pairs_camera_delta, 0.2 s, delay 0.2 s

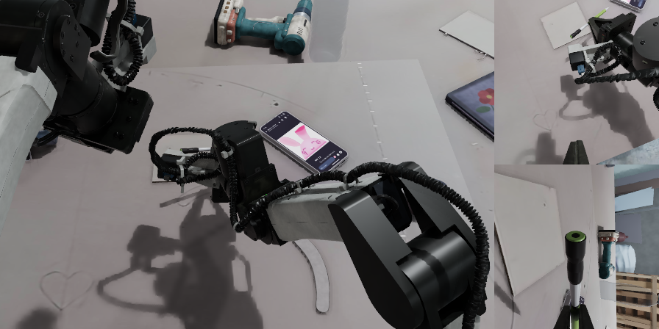R -40 -22 950, -26 -37 89, 10 -93 -36, 8. L -144 -33 673, 13 27 95, 93 29 -21, 0. Camera 792, 0 -66 -75

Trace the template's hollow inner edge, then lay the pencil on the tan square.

R: position x=-21 y=+16 z=+49 rotation rx=-9.4 ry=+1.9 rz=-21.8 grip=-8 | L: position x=-8 y=-8 z=+1 rotation rx=+1.1 ry=-0.2 rz=-1.0
